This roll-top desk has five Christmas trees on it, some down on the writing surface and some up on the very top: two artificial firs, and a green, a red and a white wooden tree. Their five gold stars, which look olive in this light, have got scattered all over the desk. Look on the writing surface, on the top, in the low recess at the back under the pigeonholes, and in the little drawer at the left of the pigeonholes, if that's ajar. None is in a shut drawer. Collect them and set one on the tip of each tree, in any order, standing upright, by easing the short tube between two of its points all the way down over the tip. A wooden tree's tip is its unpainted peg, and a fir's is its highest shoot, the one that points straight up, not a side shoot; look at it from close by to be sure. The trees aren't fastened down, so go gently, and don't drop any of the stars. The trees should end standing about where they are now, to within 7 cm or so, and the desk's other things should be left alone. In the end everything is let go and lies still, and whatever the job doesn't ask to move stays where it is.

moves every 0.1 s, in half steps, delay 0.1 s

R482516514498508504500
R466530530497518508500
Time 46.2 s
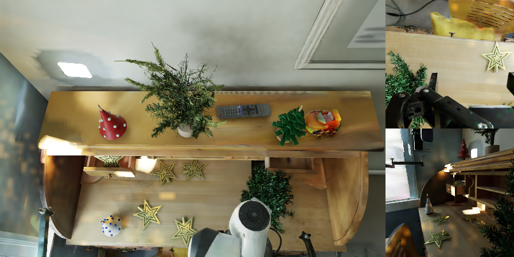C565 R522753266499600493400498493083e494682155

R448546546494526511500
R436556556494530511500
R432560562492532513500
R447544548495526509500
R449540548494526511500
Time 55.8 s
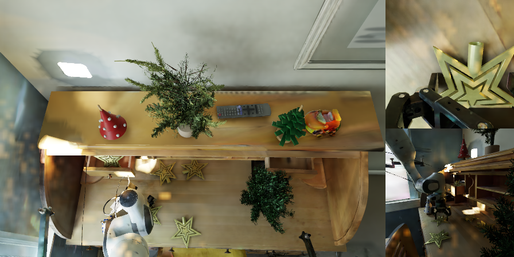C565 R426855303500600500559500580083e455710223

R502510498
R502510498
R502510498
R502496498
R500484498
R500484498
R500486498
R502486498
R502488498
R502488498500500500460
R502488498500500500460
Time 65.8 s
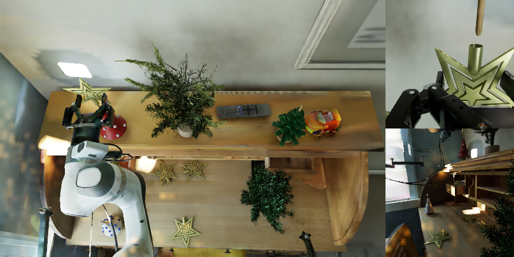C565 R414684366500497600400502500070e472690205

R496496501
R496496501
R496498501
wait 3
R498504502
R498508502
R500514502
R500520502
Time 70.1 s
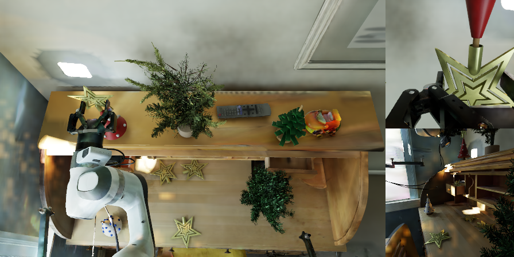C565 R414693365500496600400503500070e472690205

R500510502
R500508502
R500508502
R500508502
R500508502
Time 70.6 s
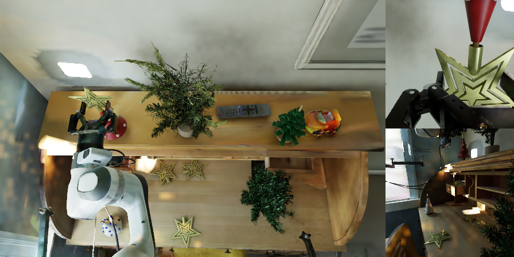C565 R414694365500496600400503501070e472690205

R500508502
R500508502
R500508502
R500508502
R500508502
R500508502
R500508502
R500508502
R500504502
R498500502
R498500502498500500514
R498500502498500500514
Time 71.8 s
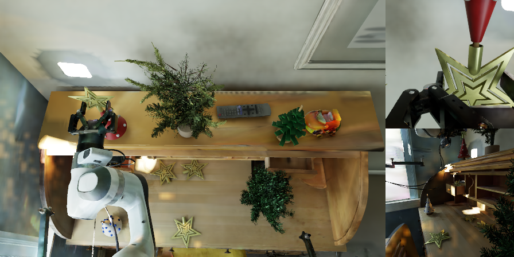C565 R414694365500496600400502501070e472690205

R498500502498500500514
R498496502500500500507
R498482502
R498476502
R498476502
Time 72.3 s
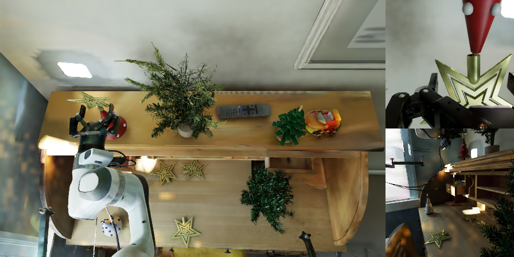C565 R414696365501497600400503501083e472690205

R500480502
R500488502
R500496502
hold
R499502492
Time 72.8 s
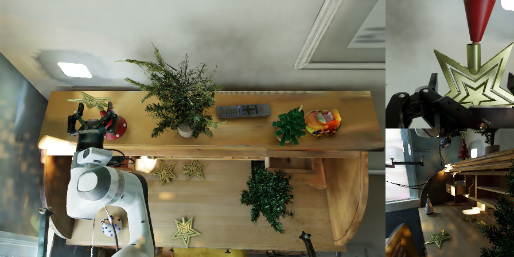C565 R414694365501496600400501501083e472689204

R498502484
R498502467
R500502454
R504504440499500494500
R508508435499500490500
R511514431499500480500
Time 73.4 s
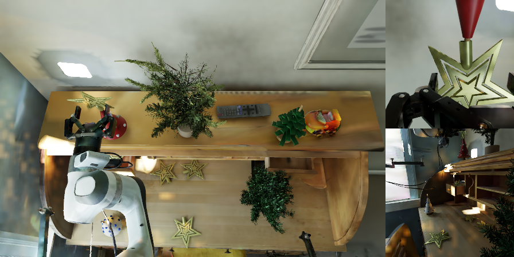C565 R412693361499496600400503500083e474688202

R511522431498498471500
R511530431499496462500
R511534431498496453500
R511536431498494449500
R509536431499494447500
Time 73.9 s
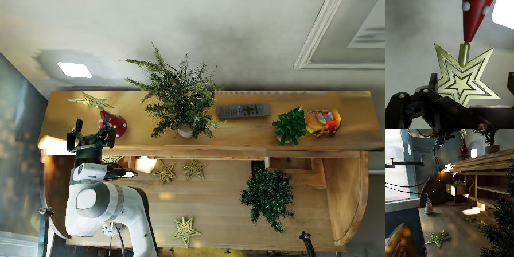C565 R412698353496499600403525497083e479685196

R507536430499494445500
R507536430501494444500
R507536430501492444500
R507536430501492444500
R507534430501492444500
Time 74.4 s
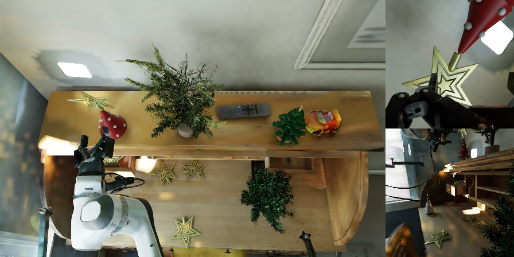C565 R412705344492503600417555491083e486682192

R507534430501492444500
R505534434501492444500
R504534436503492444500
R503536442503492444500
R503538444503492444500
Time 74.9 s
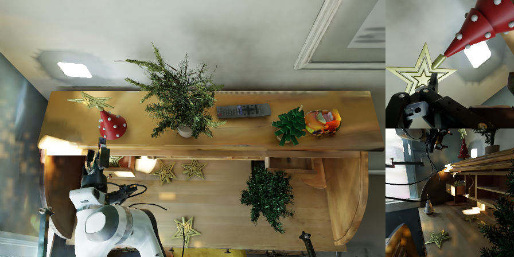C565 R412712336488509599441580486083e491681188

R502540450503492444500
R502540454503494446500
R501542458503494446500
R501544462503494446500
R500546466503494446500
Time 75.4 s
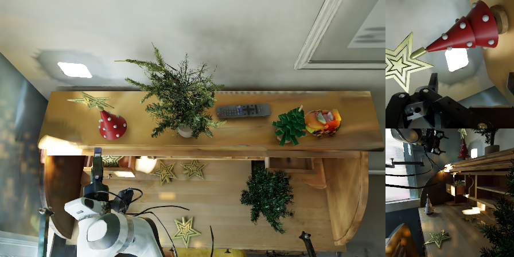C565 R410720331486513598473595484083e493681187

R502548470501494446500
R501550474501494446500
R501552480501494446500
R498554484503494446500
R498556486503494446500
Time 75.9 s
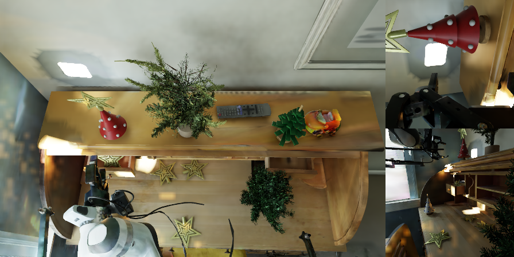C565 R409729328485518597507598483083e492681187

R496558487501494446500
R493558489501494444500
R493558491501494444500
R493558491503494446500
R495558491503494446500
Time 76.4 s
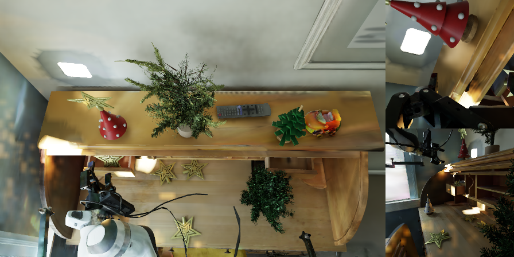C565 R407739326487522597541590485083e489681188

R495558491503494446500
R495560493501494446500
R492560497501494446500
R488564502501494446500
R485566508501494446500
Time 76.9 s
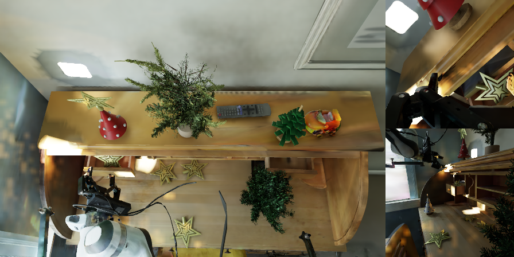C565 R405750326489527596570571488083e483683191

R480568518499494445500
R475568525499492447500
R467570534499492447500
R462574542499492447500
R459578549497492447500
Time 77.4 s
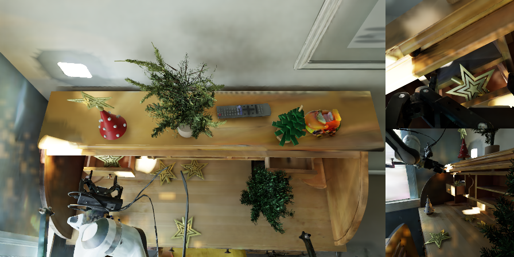C565 R402763329494532595590543491083e475686196

R457580555497492449500e426548561
R464560546499494464500e445540551
R468556546498496467500
R472548543498498471500
R475542541497498473500
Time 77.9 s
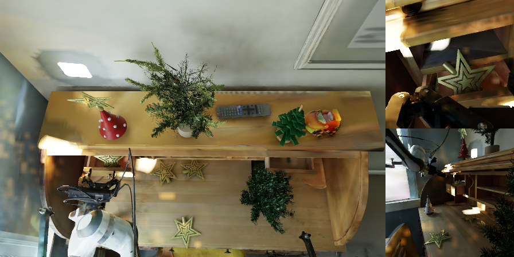C565 R396775336499536593598518495083e464692204

R475538535499498478500
R480528528500498484500
R483524524500500488500
R485520520499500490500
R488518519499500490500
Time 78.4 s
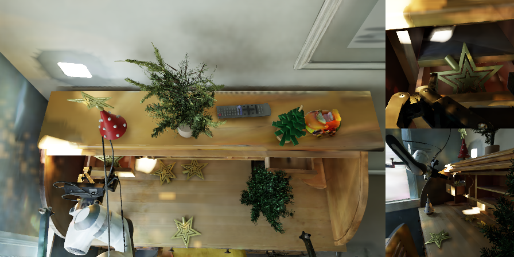C565 R393781341501537593600506496083e459697208

R490518517499500492500
R490518517499500492500
R490520515499500492500
R490518515499500494500
R491514511
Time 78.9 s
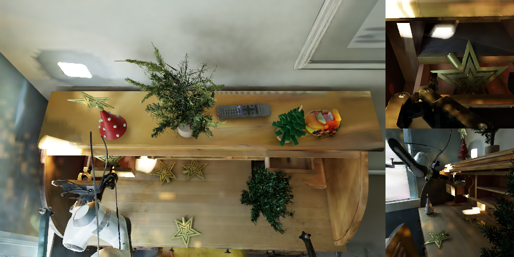C565 R392783343502538593600500497083e456699210

R493508507
R495506505
R498504504
R498504502
R498504502
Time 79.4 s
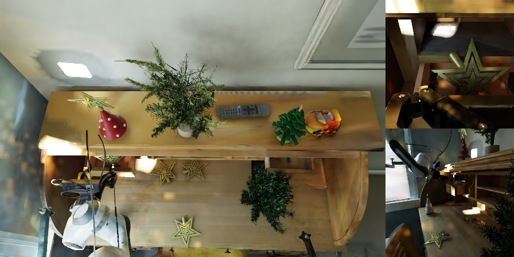C565 R391784344503538593600500497083e456700211

hold
hold
hold
hold
hold
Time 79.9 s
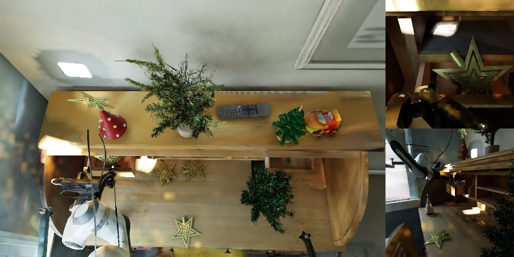C565 R391785344503538592600500497083e456701211

hold
hold
hold
R506498513500498500460
R511498526502496500460
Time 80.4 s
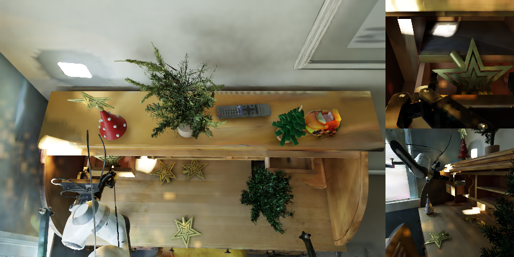C565 R391784344503538592600500497080e456701212

R516496546502494500460
R519496559500490500464
R514498564500488500474
R510500562500488500484
R502502545500490500493
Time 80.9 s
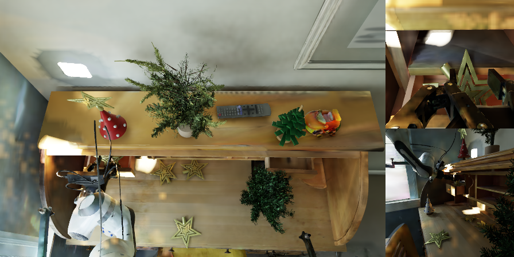C565 R395783353502538593600500498034e456703215

R495504538502490500500
R490506531502490500500
R489506525502492500500
R491506523500492500500
R493506523500494500500
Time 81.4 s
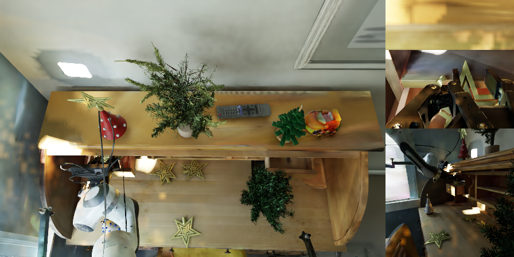C565 R396784358500537593600500499034e456706219

R493506523500494500500
R493506519500494500500
R494506517500494500500
R494508517498494500500
R494506515498494500500
